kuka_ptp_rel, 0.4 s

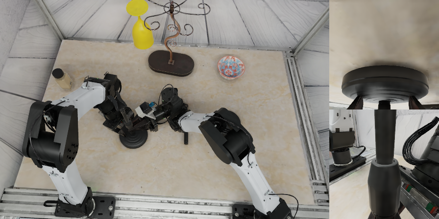R joints 43 147 88 55 -80 -4, 274 172 90, -53 85 -1, 85 53 0, 16. L joints -9 113 72 -60 25 -66, 288 192 34, -24 -39 -89, 86 -50 -1, 52. Camera 15 41 829, 42 1 -91, 5 -100 1

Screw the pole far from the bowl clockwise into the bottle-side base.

R: PTP_REL {A1 2.75, A2 -5.00, A3 -15.22, A4 11.74, A5 20.68, A6 2.42}
R: GRIP(0.0)
L: PTP_REL {A1 0.00, A2 -0.02, A3 0.01, A4 -0.03, A5 -0.05, A6 0.00}
